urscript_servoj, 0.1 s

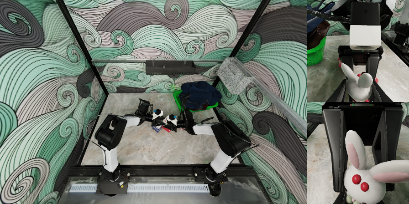R joints 21 104 41 30 -55 -28, 310 -31 98, 14 94 -32, 99 -15 0, 31. L joints -25 112 61 13 68 35, 315 -23 136, -14 -97 -22, -99 14 1, 37. Camera -58 59 799, 65 0 -76, 0 -100 0
servoj([0.3718, 1.8237, 0.7172, 0.5169, -0.9605, -0.4950]) # right
rq_move(173) # right
servoj([-0.4431, 1.9592, 1.0598, 0.2345, 1.1837, 0.6191]) # left
rq_move(157) # left

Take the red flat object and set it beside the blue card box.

rq_move(74) # right
servoj([-0.4431, 1.9592, 1.0598, 0.2338, 1.1827, 0.6188]) # left
rq_move(255) # left
